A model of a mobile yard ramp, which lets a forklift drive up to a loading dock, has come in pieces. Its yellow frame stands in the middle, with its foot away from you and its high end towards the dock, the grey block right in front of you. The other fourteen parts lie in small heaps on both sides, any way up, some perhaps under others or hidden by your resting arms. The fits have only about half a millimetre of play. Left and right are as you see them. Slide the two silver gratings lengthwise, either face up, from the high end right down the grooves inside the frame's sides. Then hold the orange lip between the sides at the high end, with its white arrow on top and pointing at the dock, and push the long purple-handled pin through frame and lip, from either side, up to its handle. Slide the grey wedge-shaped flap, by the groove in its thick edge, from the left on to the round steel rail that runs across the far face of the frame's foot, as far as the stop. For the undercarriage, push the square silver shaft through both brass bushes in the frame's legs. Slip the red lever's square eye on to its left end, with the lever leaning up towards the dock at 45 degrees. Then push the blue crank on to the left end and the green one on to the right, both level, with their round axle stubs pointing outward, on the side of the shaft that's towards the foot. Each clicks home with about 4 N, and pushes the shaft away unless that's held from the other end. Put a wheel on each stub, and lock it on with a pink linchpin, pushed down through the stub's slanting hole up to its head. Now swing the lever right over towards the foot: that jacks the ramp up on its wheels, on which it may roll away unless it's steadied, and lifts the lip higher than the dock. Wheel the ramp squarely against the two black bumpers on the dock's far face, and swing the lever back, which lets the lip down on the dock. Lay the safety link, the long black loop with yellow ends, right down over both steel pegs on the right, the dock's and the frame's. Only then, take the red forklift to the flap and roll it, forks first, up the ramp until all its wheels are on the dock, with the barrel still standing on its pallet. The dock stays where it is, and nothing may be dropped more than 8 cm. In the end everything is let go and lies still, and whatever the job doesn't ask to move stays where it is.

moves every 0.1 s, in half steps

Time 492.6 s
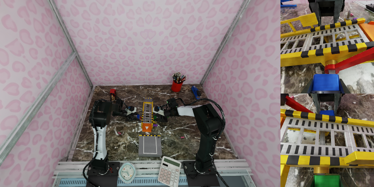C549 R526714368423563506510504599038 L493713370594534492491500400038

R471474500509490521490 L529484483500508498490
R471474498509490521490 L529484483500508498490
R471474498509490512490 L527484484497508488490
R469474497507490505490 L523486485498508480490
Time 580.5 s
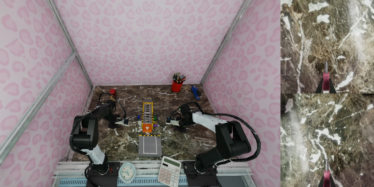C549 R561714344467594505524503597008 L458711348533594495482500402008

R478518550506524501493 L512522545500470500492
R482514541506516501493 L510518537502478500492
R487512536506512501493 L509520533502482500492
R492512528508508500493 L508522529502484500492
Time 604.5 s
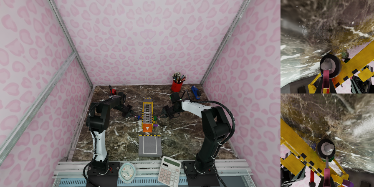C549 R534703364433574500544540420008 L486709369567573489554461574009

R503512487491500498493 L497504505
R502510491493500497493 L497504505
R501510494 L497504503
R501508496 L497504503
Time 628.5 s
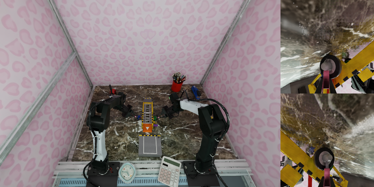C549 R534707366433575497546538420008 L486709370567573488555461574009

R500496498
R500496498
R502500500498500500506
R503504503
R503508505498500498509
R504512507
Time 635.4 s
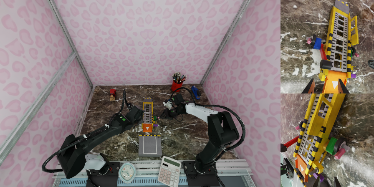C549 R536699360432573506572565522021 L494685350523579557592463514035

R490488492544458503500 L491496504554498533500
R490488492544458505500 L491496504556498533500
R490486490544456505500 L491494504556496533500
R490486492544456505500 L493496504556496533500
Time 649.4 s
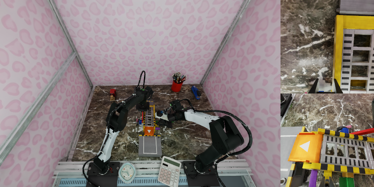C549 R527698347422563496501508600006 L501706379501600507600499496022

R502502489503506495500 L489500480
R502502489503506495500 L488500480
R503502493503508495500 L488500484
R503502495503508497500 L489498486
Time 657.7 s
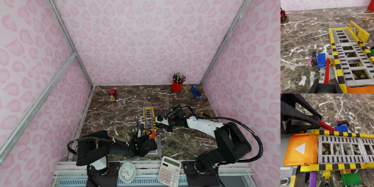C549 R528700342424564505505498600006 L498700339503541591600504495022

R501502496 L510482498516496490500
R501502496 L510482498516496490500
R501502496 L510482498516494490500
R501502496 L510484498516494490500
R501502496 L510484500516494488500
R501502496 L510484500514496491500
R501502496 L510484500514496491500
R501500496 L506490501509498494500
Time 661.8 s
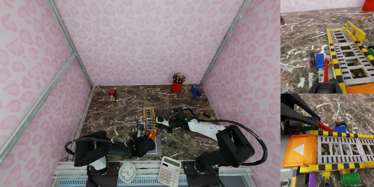C549 R528700342422562510510496599006 L498700339508540591599504489022

R501516494 L500506498
R501516494 L500506498
R501516496 L500506498
R501516496 L500506498
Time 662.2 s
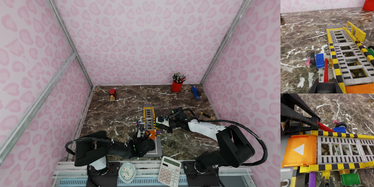C549 R528700342422562510510496599006 L499700339508540591599504489022

R501516496 L500504498
R501516496 L500504498
R501516496 L500504498
R501516496 L500504498
R501516496 L500504498
R501516496 L500504498
R501516496 L500504498
R501516496 L500504498
R501516496 L500504498
R501516494 L500504498
R501516496 L500504498
R501516496 L500504498
R501516496 L500504498
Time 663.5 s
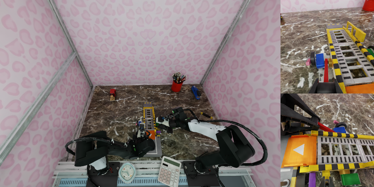C549 R528700342422561510510496599006 L499700339508539592599503489022

R502506498498500498500 L500502500500500500514
R502498502500500500500 L500498500500500500514
L504494501502500498509
L513488501501502494500
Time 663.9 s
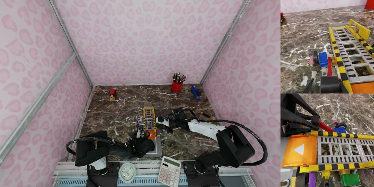C549 R528700342422561510510496599006 L497702339506539592599506490034

R500500500500500500514 L513486501501502494500
R500500500500500500514 L512486499501502494500
R501500504502502500509 L511482495501502494500
R503500514505504497500 L510478492501502494500
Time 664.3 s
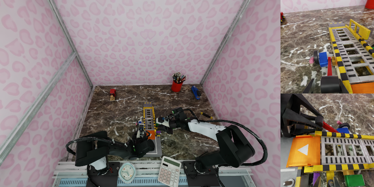C549 R528700340421561507508499600020 L497702338507540592599506490034

R505498513505504497500 L511474485
R507496513505504497500 L510470479
R511494512505504497500 L502460479501504494500
R513490512505504497500 L494448483503504493500
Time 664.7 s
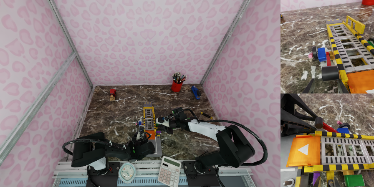C549 R528700340421561507507498600020 L497701334510542590599507486035

R519486510503504497500 L476436491503512493500
R522482507 L455428500505516493500
R527484512 L439430509504528499500
R530484516 L436432518504536501500
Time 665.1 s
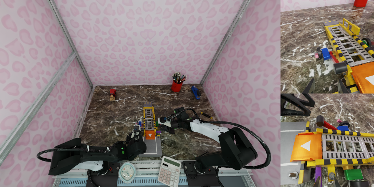C549 R531699339421562507508499600020 L490694333522545587597502475035

R538498535504500501500 L443442523505544505500
R544506554505498503500 L453452520506554509500
R544522568505494505500 L469464517505556513465
R542538573505490505500 L482470512505558513465
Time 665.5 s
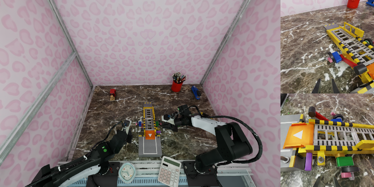C549 R538703345420560505508502600020 L478689337536546581591501458008

R534534560507488505500 L498476502506554511485
R529536557507488505500 L501476504508558507500
R524536556507488505500 L498468511511562502500
R515536548507492503480 L496466521512564499500
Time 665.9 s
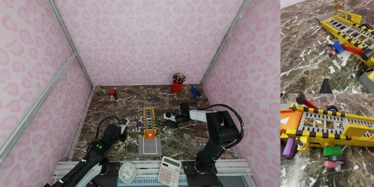C549 R542710353419558501503503600014 L473694339548555568581502441000

R506536536505494503480 L505462523516570499500
R496522521506496501493 L520454528521576495500
R493516524506498501500 L523446538527576494500
R495508524508500498500 L520452547531572493500
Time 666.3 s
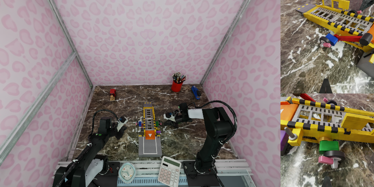C549 R542713354418557499501503600000 L472699341566560544560493420000

R496506521506500499500 L517462550532570495500
R498504521 L517478551530566498500
R500504520 L516488554530564498500
R500504518 L522504555528562498500
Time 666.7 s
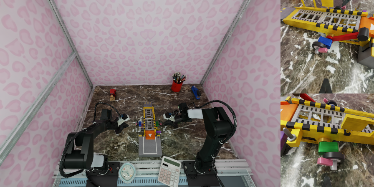C549 R542713355418557499500502600000 L474703347578559521532491406000

R500504518 L524516552524558499500
R501504516 L519504541524542499500
R502504510 L520500535522534497500
R503504505 L523498530520528496500
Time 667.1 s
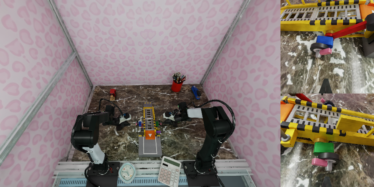C549 R542713357417556500500501600000 L477709351581559506512493401000

R502504502 L524502534518524496500
R502504502 L519498531516518497500
R502504502 L517492529516514497500
R502504502 L517488529516510497500
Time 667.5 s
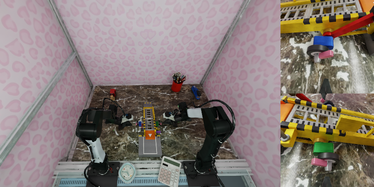C549 R542714357417556500500501600000 L480713353581559499503494400000

R502504502 L515488530514508497500
L515488530513506495500
L514486534515504495500
L514486534516504497500
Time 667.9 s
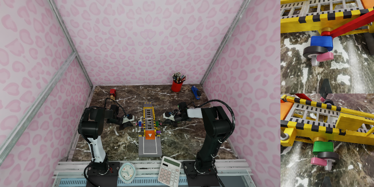C549 R542714357418557500500500600000 L481715352581559496501493400000

L515486532516502497500
L513482532515502495500
L507480533515500495500
L505480532513500495500
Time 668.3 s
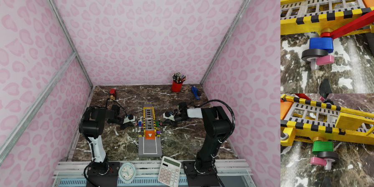C549 R542714357418557500501501600000 L483716353581559496499494400000

L504478530513500495500
L504478530513498495500
L504476530513498495500
L504478526511500495500
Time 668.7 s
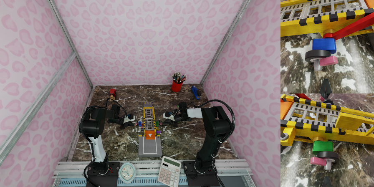C549 R542714357418557500501501600000 L483716354581558497499497400000

L502480520508500498500
L501486512
L498494502
L498496498
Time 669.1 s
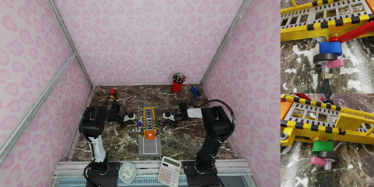C549 R542714357418557500501501600000 L483714357582557499499499400000

L498496498
L498496498
L500496498
hold
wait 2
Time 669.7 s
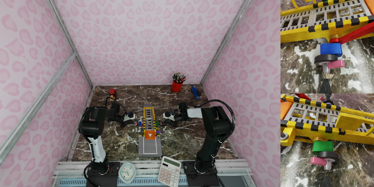C549 R542714357418557500501501600000 L483713357582557499499500400000

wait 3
R496502501 L502504498
R490506502 L504504499
R488506503 L506504499
R486504501 L510504500
R488502501 L512504497
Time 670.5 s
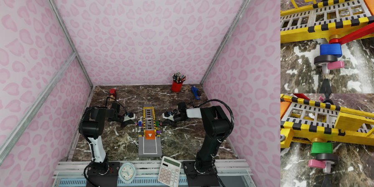C549 R540715357418557500501501600000 L484713357582557499499499400000

R490500500 L512504499
R489500498 L510504500
R489500498 L510504500502500500500
R487498497502500502500 L512502499502500498500
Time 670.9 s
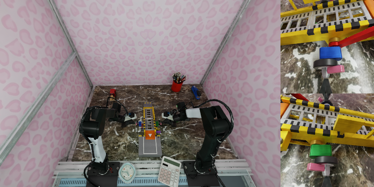C549 R540715358418557501501501600000 L485713357582557499499499400000

R485496495503498503500 L514500497
R482492492501496506500 L515496495501502494500
R479488488502494508500 L517492494500504492500
R477486487503492512500 L517490492500506490500
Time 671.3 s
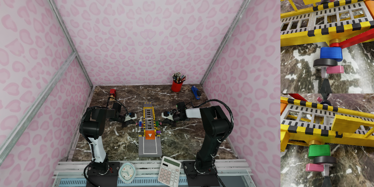C549 R540715358418557501502501600000 L486713357582557499499500400000

R475482487503490514500 L521486491499506488500
R475482487503490514500 L519488492499506488500
R475482487503490514500 L519488492500506490500
R475482487503490514500 L519488492500506490500
R474482485503490514500 L519488492500506490500
R481488490502494508500 L511494495501502494500
R488496492501496504500 L504500499500500498500
R492498492502498502500 L498504500500498500500
R498500492 L494506499500498502500
R503502493502498500500 L490506500
R507502492 L485508499
R510502492 L482508500
R515502493 L479508496
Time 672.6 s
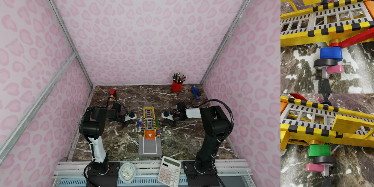C549 R540715358418557501501500600000 L486713357583556499499500400000

R521502491 L477508497
R525502493 L475508497
R521502493 L481506498
R520502496 L485506499
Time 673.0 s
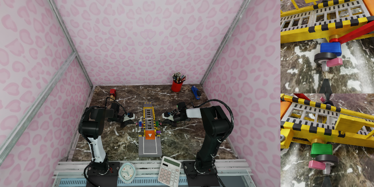C549 R540715357418557500500499600000 L483713357583556500499500400000

R516502497 L490506500
R516504497495504497500 L492506502
R516504499495504497500 L493506504
R516504499495504497500 L493506504
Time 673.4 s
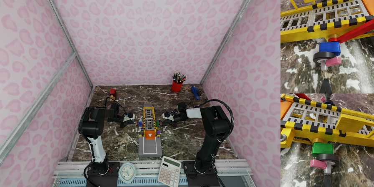C549 R541715357418557500500500600000 L483713356583556499499500400000

R514502499 L493506504
R508502500 L494506501
R504502499 L496506501
L498506500
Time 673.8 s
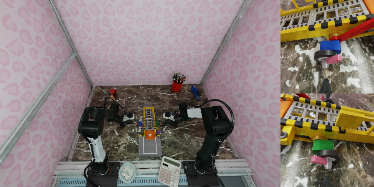C549 R542715357418557500501501600000 L482713357583556500499501400000

L500506500
L500504500
L500504500
L500504500
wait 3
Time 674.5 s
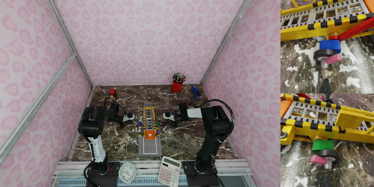C549 R542715357418557500501501600000 L482714357583556500499500400000

hold
R522496506499504494540 L496498501497492505500
R541492508497508488540 L492494502495486505500
R566484512496512480540 L486490503493478508500
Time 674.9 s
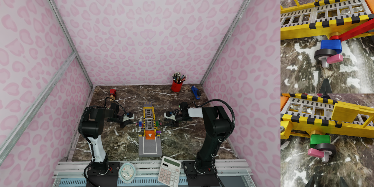C549 R546715358420560502504502600042 L482714357582557500502497400000

R579478514494512475516 L484484501492472512500
R574478509494510475510 L483480506494472511500
R577482504492508473500 L486482511494470511500
R579488497488510472500 L489486515494468511500
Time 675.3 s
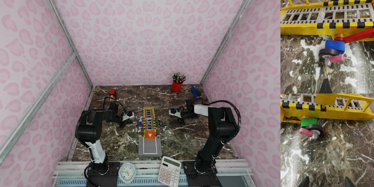C549 R558712362428569507512503599055 L481711357579560508515493401000

R587488497487510470500 L490490512493466514500
R562488495491506477500 L492490512496474511500
R562488495491506475500 L496488517496474511500
R569488495488508474500 L498490519496472511500
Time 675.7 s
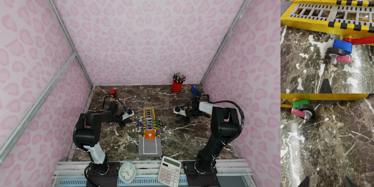C549 R570711363437578508519506598055 L479710359575565514528489405000

R584486502488510472500 L498490519495466513500
R566488502491508477500 L497490515500474510500
R565494496489508478500 L496488521500472510500
R568500491484508475500 L497490525498470511500
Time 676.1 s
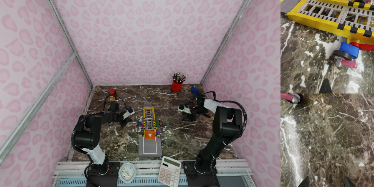C549 R581709366448585509526505596055 L480710360570569520540486409000

R584498498484512473500 L500488529497466513500
R565500498487510478500 L499486525502472510500
R564508494485508477500 L499482533502470510500
R568512491480508476500 L500480539505468511500
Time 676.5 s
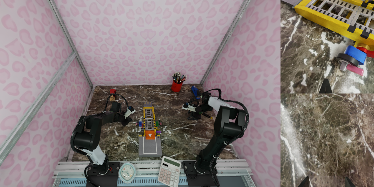C549 R593707368459591510533504594055 L480711362563574524551483416000

R584510498482512473500 L503478544503464512500
R567508496485510479500 L503474542508472508500
R566510494485510479500 L503468553508470508500
R569510495483510477500 L504470554508468508500
